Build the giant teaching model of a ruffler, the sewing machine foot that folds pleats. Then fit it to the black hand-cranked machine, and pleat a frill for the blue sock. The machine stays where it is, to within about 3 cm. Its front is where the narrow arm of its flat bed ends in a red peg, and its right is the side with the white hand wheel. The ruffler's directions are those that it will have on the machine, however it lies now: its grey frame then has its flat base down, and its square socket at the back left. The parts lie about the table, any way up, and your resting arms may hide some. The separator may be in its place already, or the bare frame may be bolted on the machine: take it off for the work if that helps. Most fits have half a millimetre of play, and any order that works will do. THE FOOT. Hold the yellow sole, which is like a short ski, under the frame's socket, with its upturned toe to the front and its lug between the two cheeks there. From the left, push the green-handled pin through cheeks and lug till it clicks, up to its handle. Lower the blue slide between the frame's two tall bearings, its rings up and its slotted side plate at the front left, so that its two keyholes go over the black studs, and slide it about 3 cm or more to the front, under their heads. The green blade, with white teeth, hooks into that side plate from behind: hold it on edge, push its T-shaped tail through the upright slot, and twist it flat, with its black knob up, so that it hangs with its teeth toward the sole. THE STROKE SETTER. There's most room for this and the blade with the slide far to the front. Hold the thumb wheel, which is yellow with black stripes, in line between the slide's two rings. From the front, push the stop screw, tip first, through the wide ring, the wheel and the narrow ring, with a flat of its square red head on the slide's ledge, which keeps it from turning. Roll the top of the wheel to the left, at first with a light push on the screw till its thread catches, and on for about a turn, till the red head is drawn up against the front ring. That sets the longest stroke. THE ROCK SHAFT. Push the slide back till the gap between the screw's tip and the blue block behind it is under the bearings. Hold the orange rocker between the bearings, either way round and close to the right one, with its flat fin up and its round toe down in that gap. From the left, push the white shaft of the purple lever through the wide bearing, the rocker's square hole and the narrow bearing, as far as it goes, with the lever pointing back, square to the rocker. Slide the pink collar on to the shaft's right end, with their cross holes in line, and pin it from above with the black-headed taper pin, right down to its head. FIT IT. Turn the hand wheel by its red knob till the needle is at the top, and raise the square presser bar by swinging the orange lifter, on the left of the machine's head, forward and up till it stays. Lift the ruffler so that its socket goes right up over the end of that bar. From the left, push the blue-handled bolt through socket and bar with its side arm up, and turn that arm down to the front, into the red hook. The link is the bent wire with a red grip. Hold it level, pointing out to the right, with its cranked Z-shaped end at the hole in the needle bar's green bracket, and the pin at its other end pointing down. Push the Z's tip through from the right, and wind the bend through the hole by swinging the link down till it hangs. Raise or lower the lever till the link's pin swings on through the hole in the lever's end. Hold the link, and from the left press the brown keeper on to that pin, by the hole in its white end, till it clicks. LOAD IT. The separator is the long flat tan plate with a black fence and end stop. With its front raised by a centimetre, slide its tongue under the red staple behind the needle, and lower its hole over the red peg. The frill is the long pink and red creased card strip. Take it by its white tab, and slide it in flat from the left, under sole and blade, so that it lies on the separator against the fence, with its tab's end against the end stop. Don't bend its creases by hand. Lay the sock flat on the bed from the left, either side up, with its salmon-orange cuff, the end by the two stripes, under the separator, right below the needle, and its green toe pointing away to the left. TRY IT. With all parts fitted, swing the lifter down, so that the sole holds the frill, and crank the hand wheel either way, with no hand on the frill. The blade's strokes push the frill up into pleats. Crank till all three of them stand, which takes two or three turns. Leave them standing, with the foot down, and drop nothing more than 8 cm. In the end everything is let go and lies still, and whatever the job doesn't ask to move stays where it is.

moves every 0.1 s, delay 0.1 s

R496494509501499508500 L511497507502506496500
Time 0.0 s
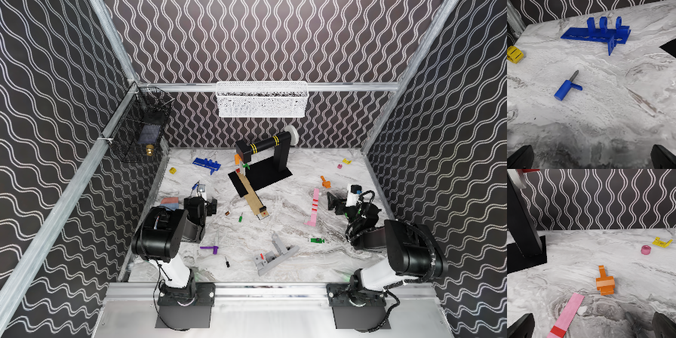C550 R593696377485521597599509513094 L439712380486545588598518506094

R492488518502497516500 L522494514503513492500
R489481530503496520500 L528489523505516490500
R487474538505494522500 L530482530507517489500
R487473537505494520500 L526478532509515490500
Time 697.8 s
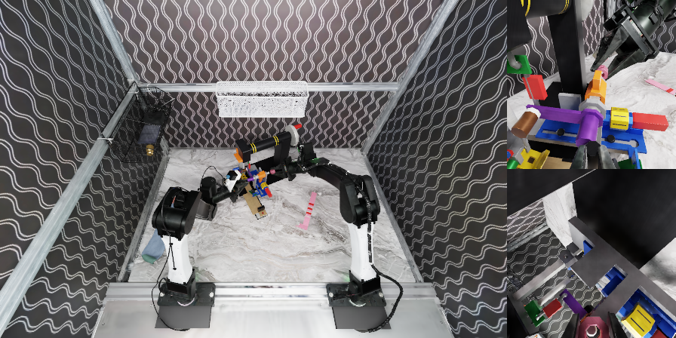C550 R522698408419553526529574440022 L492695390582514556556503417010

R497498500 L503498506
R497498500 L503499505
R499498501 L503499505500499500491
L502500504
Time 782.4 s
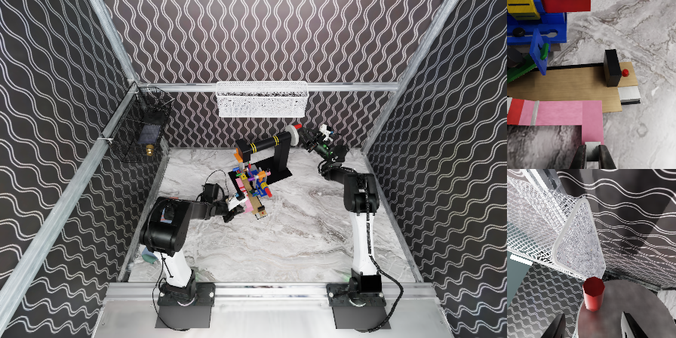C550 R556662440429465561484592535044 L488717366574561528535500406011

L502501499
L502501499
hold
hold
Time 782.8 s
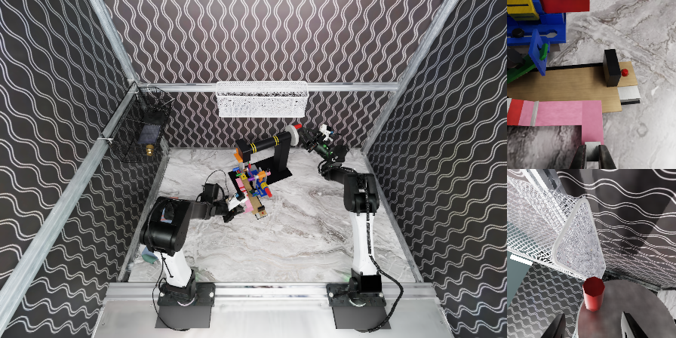C550 R556662440429465561484592535044 L488717366575561527534500406011

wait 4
L501500499500502501500
L502500499500503501500
L502500498500504500500
L502500497500504500500
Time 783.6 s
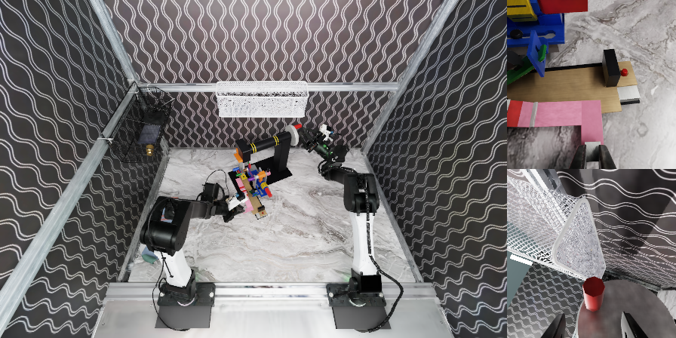C550 R556662440429465561484592535044 L488717366575561526533501406011

L503500495500503500500
L504499494
L504500492
L505500491
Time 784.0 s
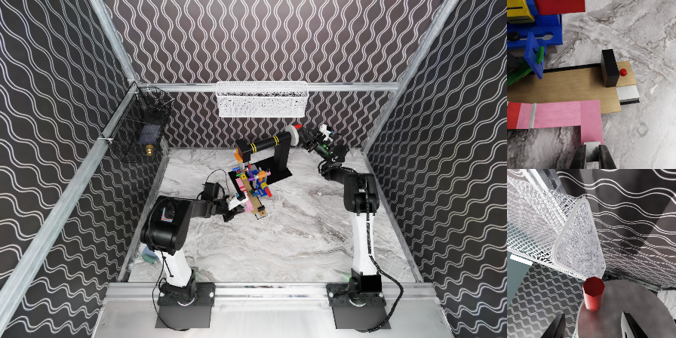C550 R556662440429465561484592535044 L488717366575561526531502405011

L505500490
L506500489
L506500488
L507500487
L506500486
L506500485
L505500485
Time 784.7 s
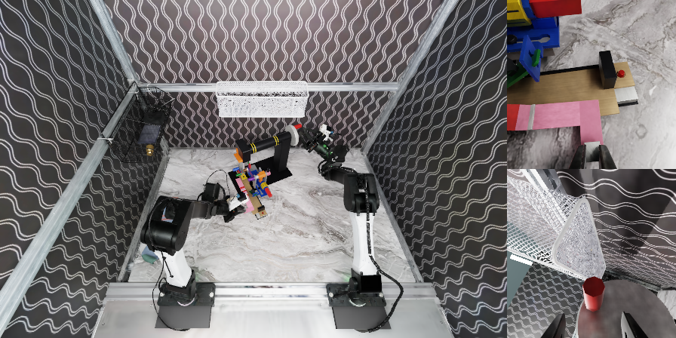C550 R556662440429465561484592535044 L489717366575561526531503405011

L505500486497501500500
L504500487497501499500
L504500487497501499500
L504500487497501499500
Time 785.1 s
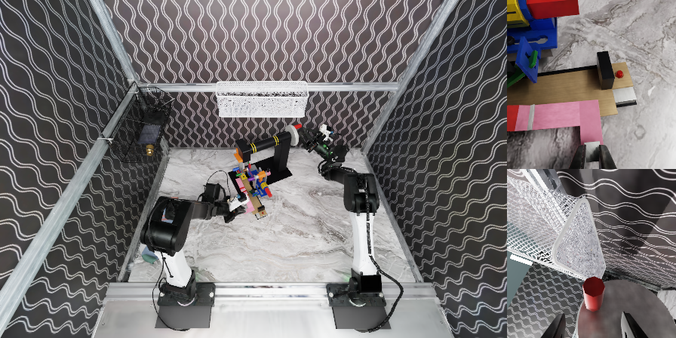C550 R556662440429465561484592535044 L489717365575561526530504405011

L504500487497501499500
L503500489497501499500
L502500492497500499500
L501500495
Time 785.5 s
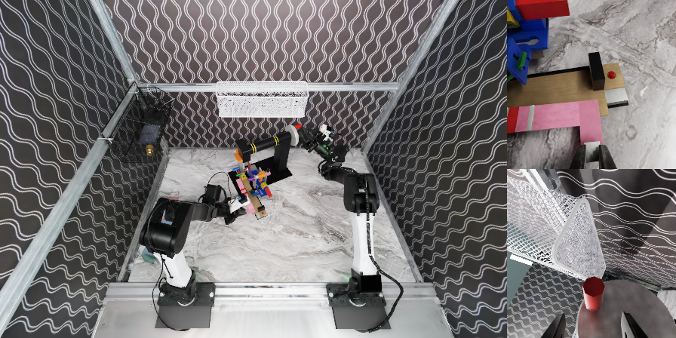C550 R556662440429465561484592535044 L490717363575561525530503405012

L500500497
hold
hold
hold
hold
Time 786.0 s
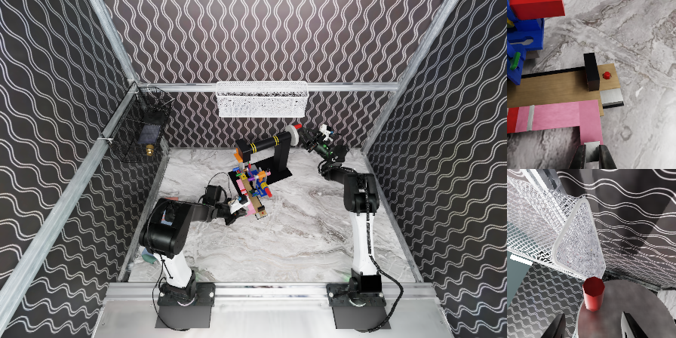C550 R556662440429465561484592535044 L490717362575561525529502404012

hold
hold
L499499501
L499499502
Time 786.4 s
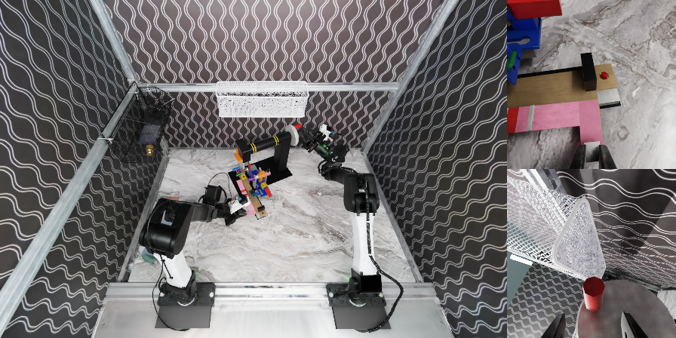C550 R556662440429465561484592535044 L491717362576561523529501404012

L499499502
L498498506501496501490
L498497509502493500490
L497497509502490500490
L496497508503487501490
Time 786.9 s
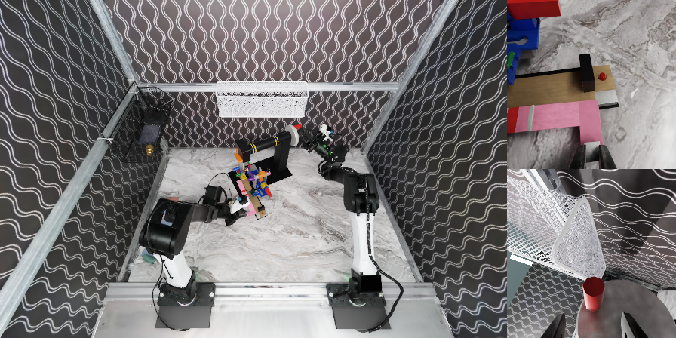C550 R556662440429465561484592535044 L491717361576561523529500404011

L494497509503485502490
L493497511503484502490
L492498512503487503490
L491499511502489503490
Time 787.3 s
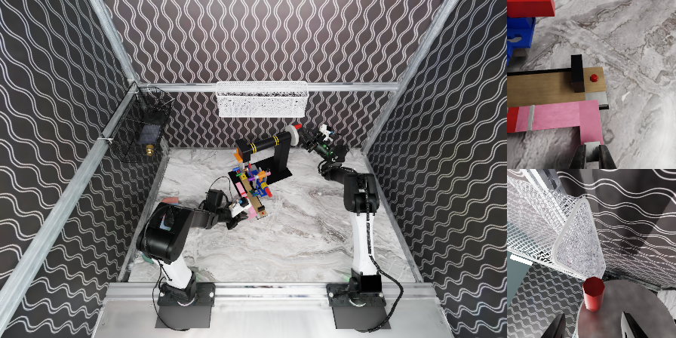C550 R556662440429465561484592535044 L492717358576560527535498406011

L490498515503491503490
L489497519503491503490
L489497522504492503490
L489497525504492503490
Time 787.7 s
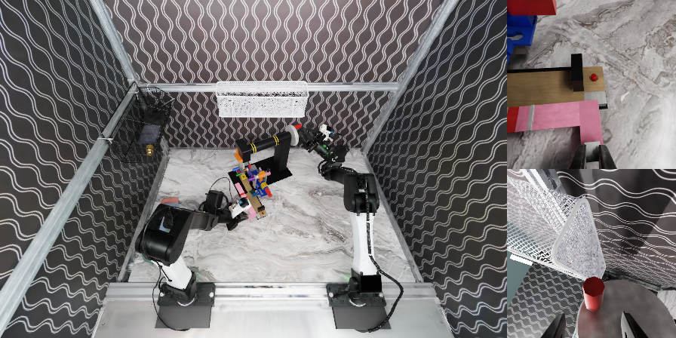C550 R556662440429465561484592535044 L492716358575560528537498407011

L490497526504493503490
L490497528504493503490
L490497529505492503490
L490497526505493503490
L491497524505493503490
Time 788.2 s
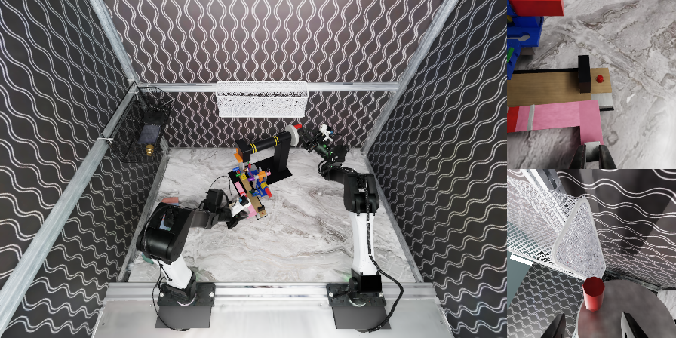C550 R556662440429465561484592535044 L492716359575560528537497407011

L491497523505493503490
L491497523505493503490
L491497523505493503490
L491497523505493503490
L492497520504494503490
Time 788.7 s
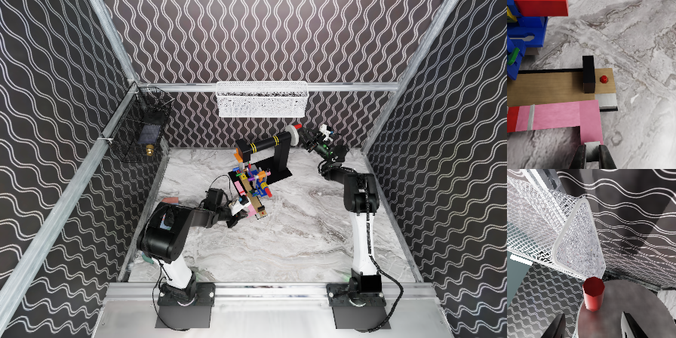C550 R556662440429465561484592535044 L492716360574560529538498407011

L494498513503496502490
L497498508503498501490
L499499504
L500499502
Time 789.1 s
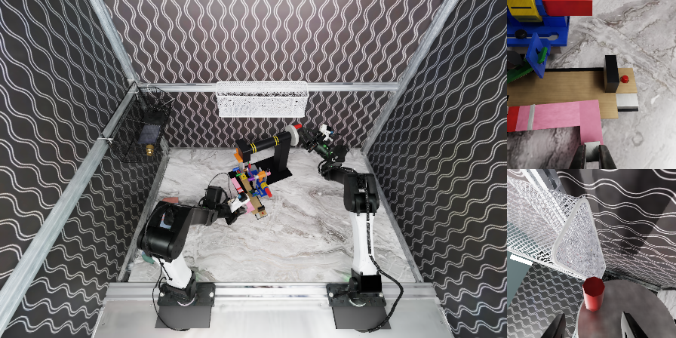C550 R556662440429465561484592535044 L489716365571562534542502409011

hold
hold
hold
hold
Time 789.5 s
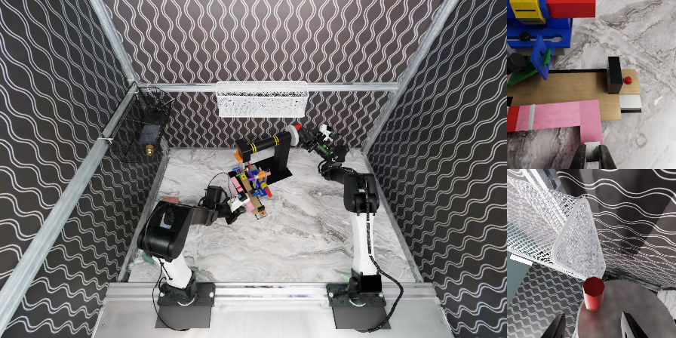C550 R556662440429465561484592535044 L489716365571561535543503410011

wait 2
L501500498499501499490
L502501498499503499490
L503501498498504499490
L504500498498505498490
L505499497499507498490
L505499495498507498490
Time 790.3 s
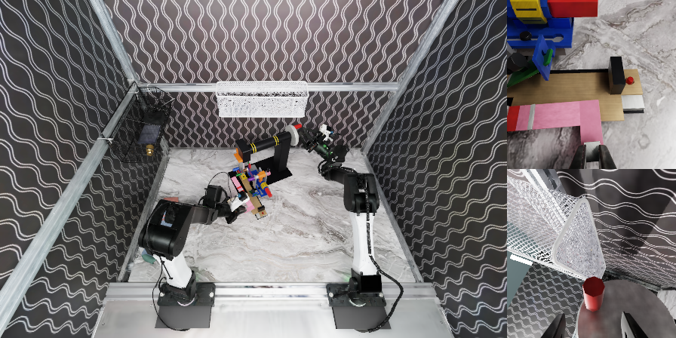C550 R556662440429465561484592535044 L489716366572561534542502409011

L504500494498506499490
L503500494498505499490
L503500494498504499490
L502501494498503499490
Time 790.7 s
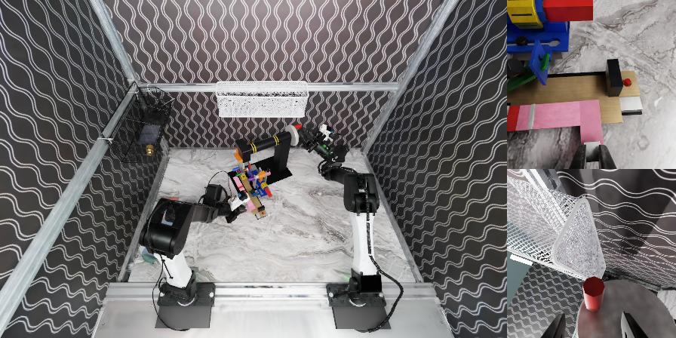C550 R556662440429465561484592535044 L490716366573560532539502408011

L502501495498503499490
L502500496
L501500497
hold
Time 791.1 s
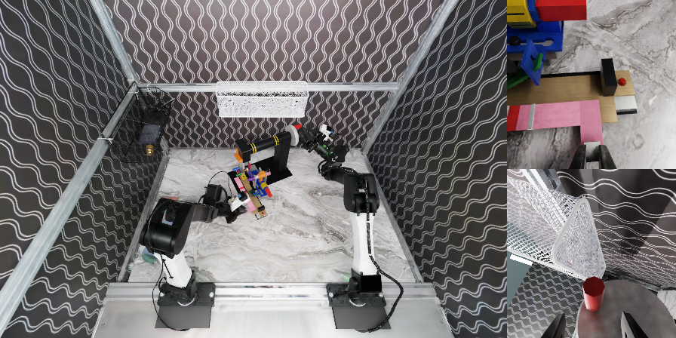C550 R556662440429465561484592535044 L490716365574560529537500407011

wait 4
L502499502501499501490
L504499502
L507499504
L508499506
L508500506
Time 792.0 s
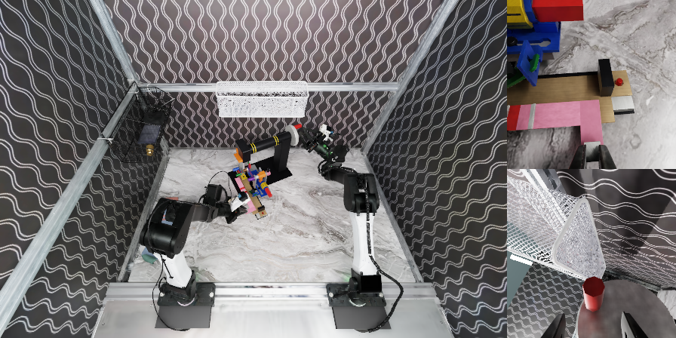C550 R556662440429465561484592535044 L491716365575560528536500407011

L508501506
L507502507501497502490
L507501508502497502490
L505500507502497501490
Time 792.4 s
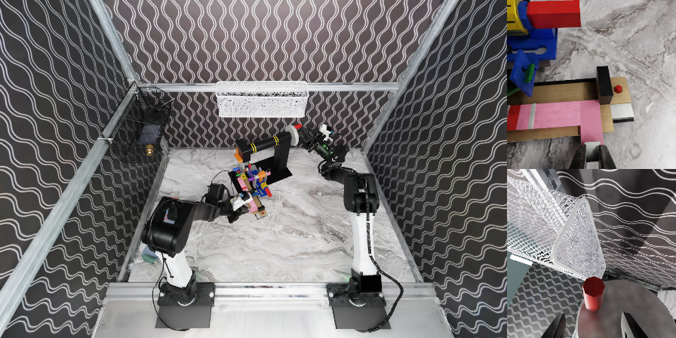C550 R556662440429465561484592535044 L493716366575560528535500406011

L503501506502497501490
L502501505501497501490
L501501505501497501490
L501501504501497501490
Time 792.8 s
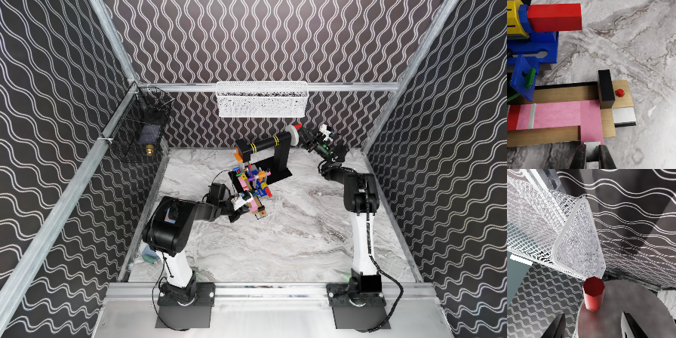C550 R556662440429465561484592535044 L494716366575560528535500406011

L501500504
L501500503
hold
hold
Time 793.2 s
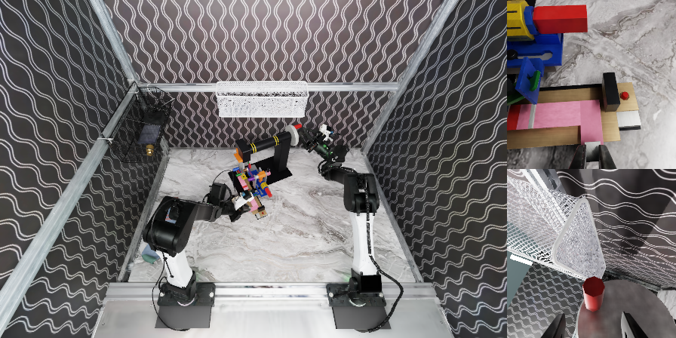C550 R556662440429465561484592535044 L494716367574560531537501407011

hold
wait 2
L502501499
L503502499
L505502499
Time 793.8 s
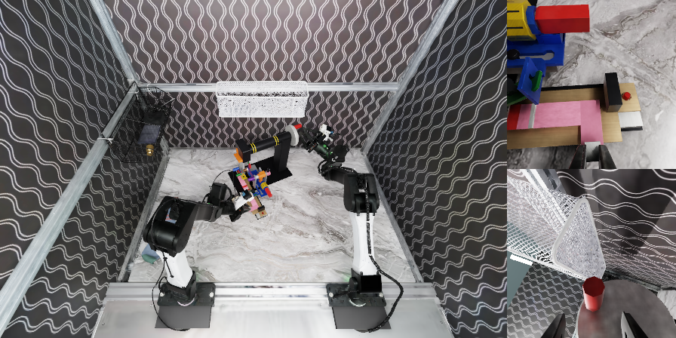C550 R556662440429465561484592535044 L494716367573560531538501407011

L506501500499501500490
L506500501
L506500501
L506500501
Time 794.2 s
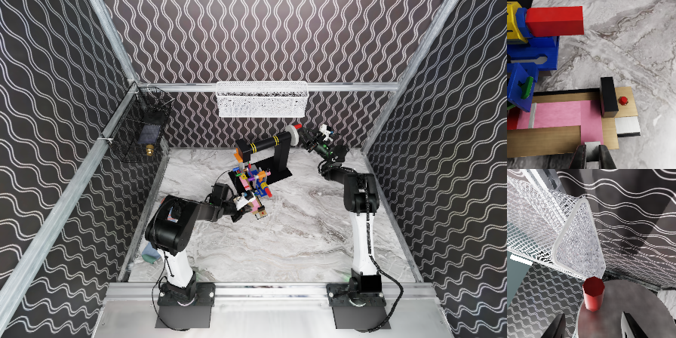C550 R556662440429465561484592535044 L496716367574560530537501407011

L506500501
L505500501
L503500500
hold
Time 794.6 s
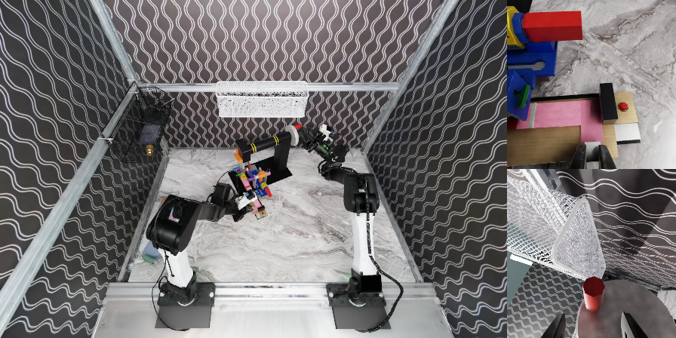C550 R556662440429465561484592535044 L498716367574561530537501407011

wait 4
L501500500498500500490
hold
L501500499497500500490
hold
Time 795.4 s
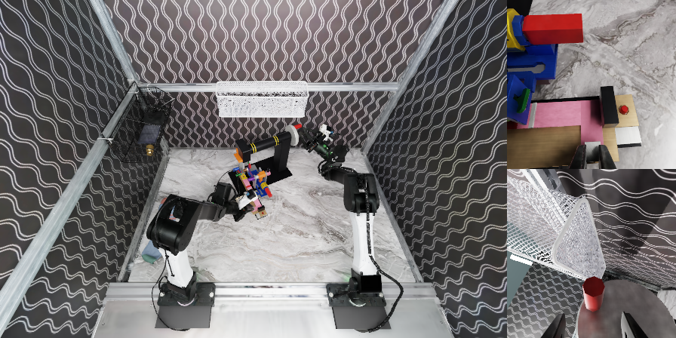C550 R556662440429465561484592535044 L498716368574561530537501407011

hold
L501501499
L503501500
L502501500
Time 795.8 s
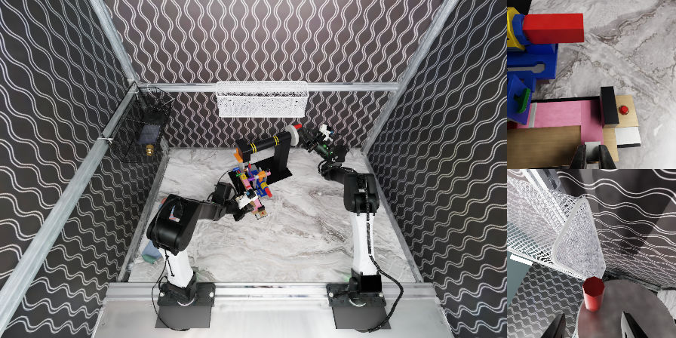C550 R556662440429465561484592535044 L498716368573561529538499407011

L502501500
L502500500
L502500500
L502500500
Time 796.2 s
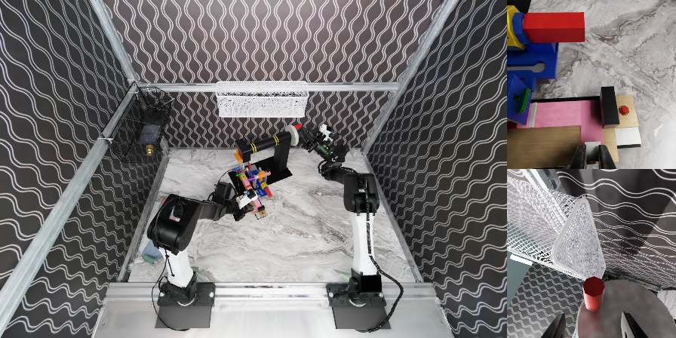C550 R556662440429465561484592535044 L498716368573561529538499407011

L502500500
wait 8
L501500500500499500490
L501500500500498500490
hold
hold
hold
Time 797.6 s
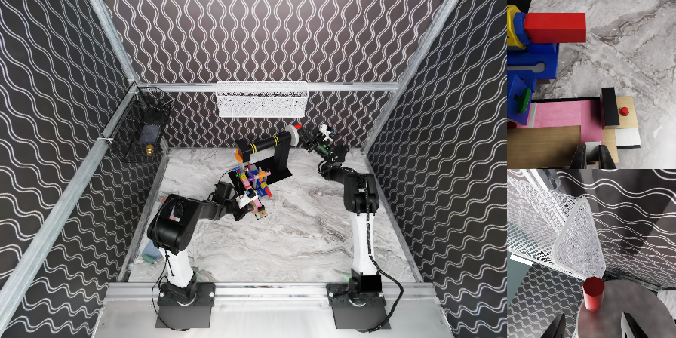C550 R556662440429465561484592535044 L499716368573561529538498408011

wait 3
L500501499501498501490
L500501499501497501490
L500501499501497501490
L500501499501497501490
L500501499501497501490
L500501499501497501490
L500501499501497501490
hold
L500501499501498501490
hold
L500501499502498501526
L500501499502498501526
L500501499502498501520
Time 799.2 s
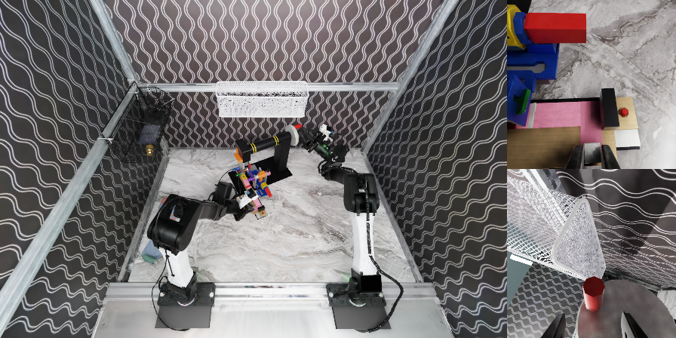C550 R556662440429465561484592535044 L499716368573562529539497408015

L494501502501496501500
L492502502500496501500
L493501501
L496499501
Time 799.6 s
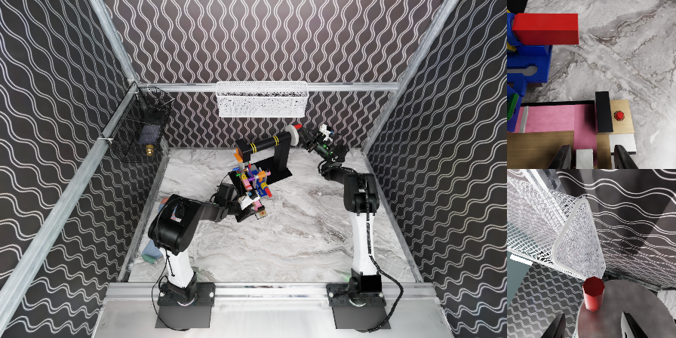C550 R556662440429465561484592535044 L500717367573562530539498408036

L497497502
L498496502
L499496501
L500496500
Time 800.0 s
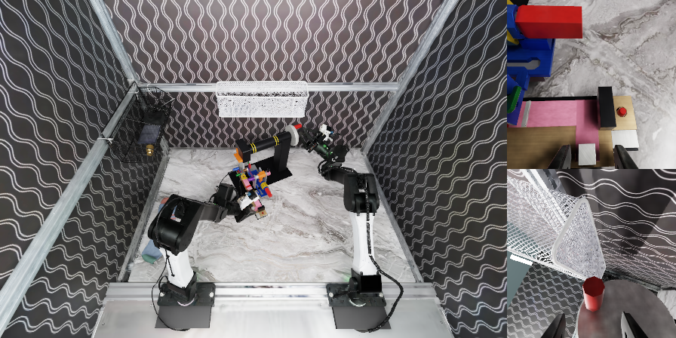C550 R556662440429465561484592535044 L499718367572562530540498409036

L500497500
L500497500
L500498500
hold
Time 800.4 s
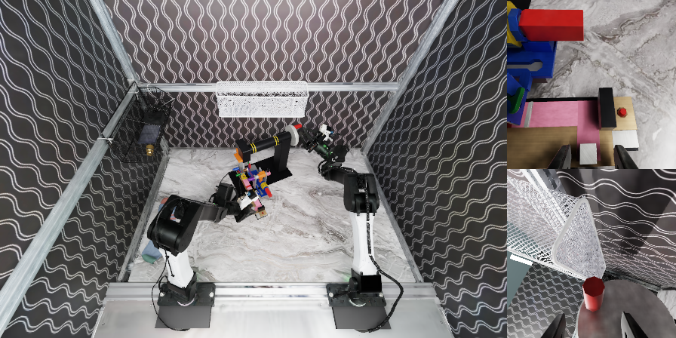C550 R556662440429465561484592535044 L499717367572562531541498409036

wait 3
L498499497499501500500
L495498494497501501500
L490492490497502501500
L487488485496503501500
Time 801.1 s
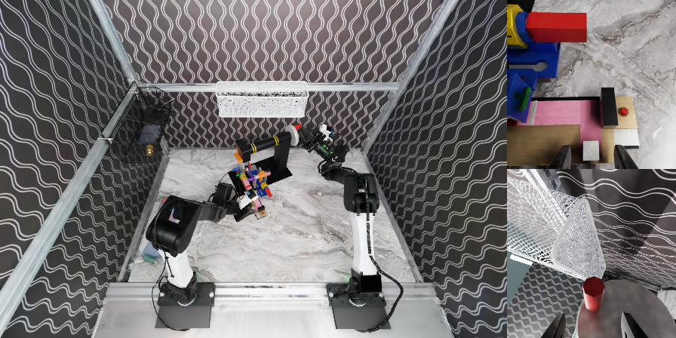C550 R556662440429465561484592535044 L498716368572562532541498409036

L477485481497504501509
L470485478497504500509
L476493480497504500505
L476497490498499500500
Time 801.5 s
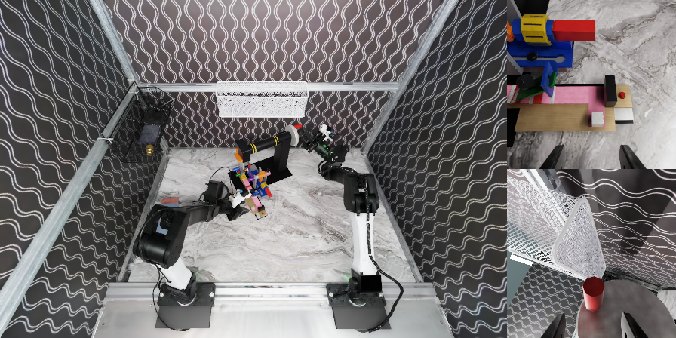C550 R556662440429465561484592535044 L490709366571562534543500410044

L474499500499495499500
L468498508501491499500
L463498514502488498500
L464500515502487498500
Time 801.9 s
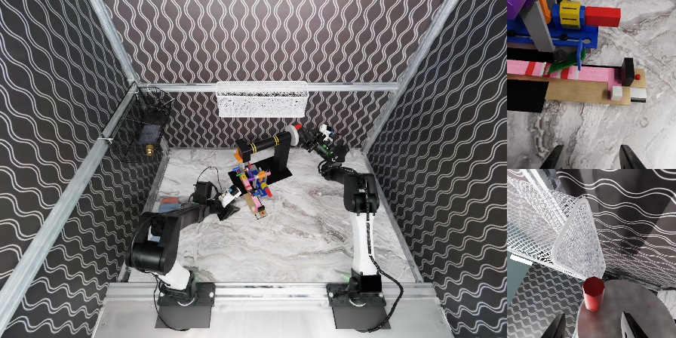C550 R556662440429465561484592535044 L479707367567562541552500414044

L464502517502487498500
L463503517502486498500
L461503517502485498500
L461506515501484499500
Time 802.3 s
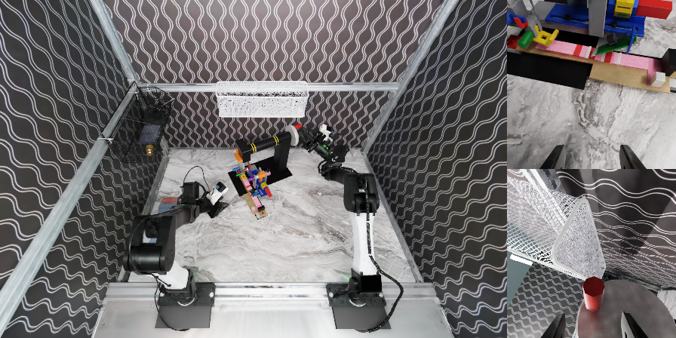C550 R556662440429465561484592535044 L466707372560559553565502424044

L459508514501484499500
L458509513501483499500
L456511512500483499500
L455512509500483499500
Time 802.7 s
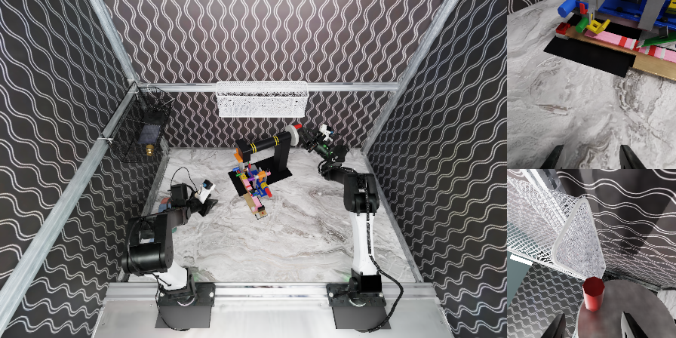C550 R556662440429465561484592535044 L452707376551557565577503437044

L455511507500483499500
L455511505500483499500
L455510504500483499500
L455510502501482499500
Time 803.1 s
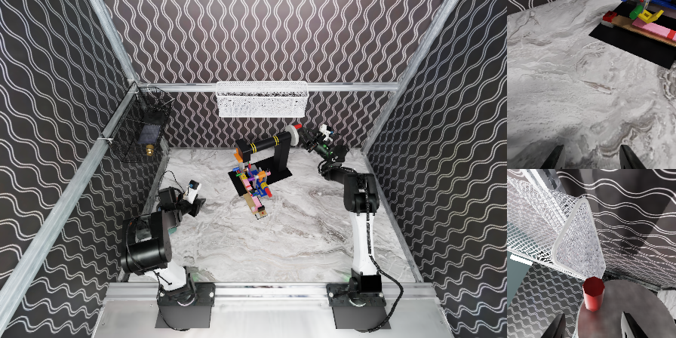C550 R556662440429465561484592535044 L437709378538556574588503452044

L455510500501482499500
L455509498501483499500
L454508497501483499500
L454508496501483499500
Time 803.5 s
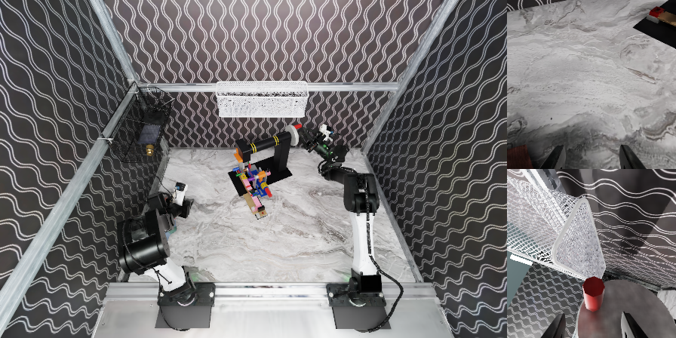C550 R556662440429465561484592535044 L425710377526554580595503468044

L457509493501483499500
L462509492501485499500
L468507492501487499500
L473506494501489500500
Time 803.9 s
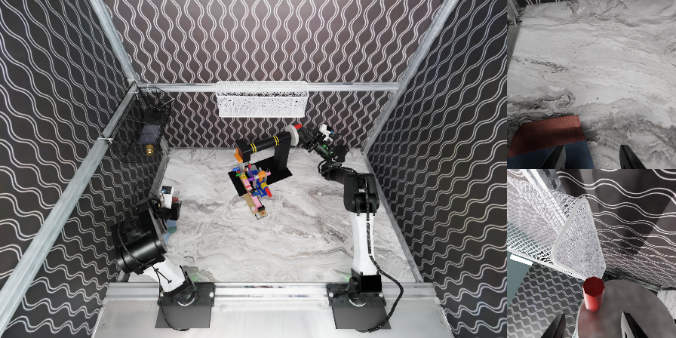C550 R556662440429465561484592535044 L409711374510553584599502487044

L478506496501491500500
L486507498500494500500
L489508498499496499500
L491509497499496499500
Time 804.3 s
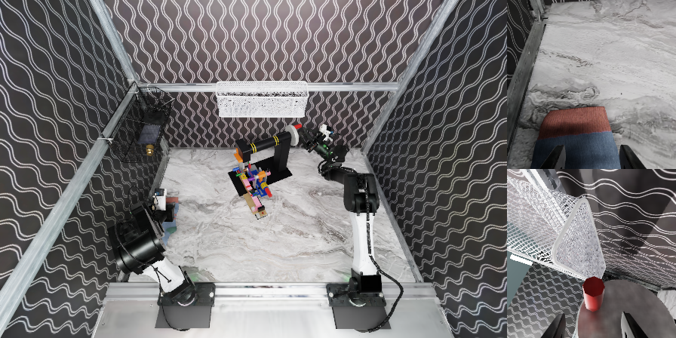C550 R556662440429465561484592535044 L403711372503551586600503495044

L490510495498496498500
L491511495498496498500
L492511495498497498500
L493512495497497498500
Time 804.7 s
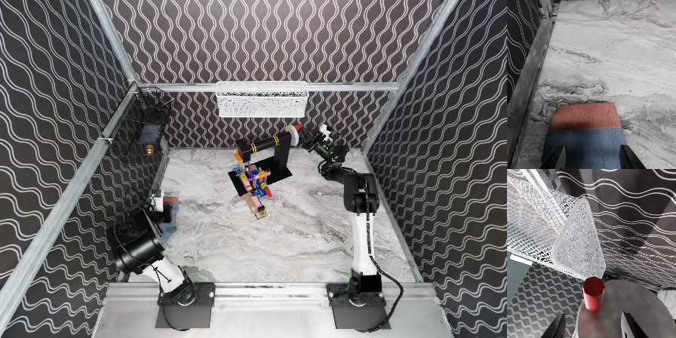C550 R556662440429465561484592535044 L400712371500551586600502499044

L494511495497497498500
L496510497498498499500
L498510498
L499510499
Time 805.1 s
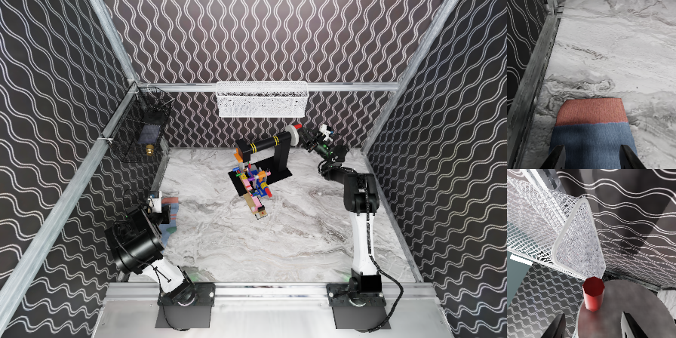C550 R556662440429465561484592535044 L399712370498552586600502501044

L499509500
L499508500
L499506500
L499503500
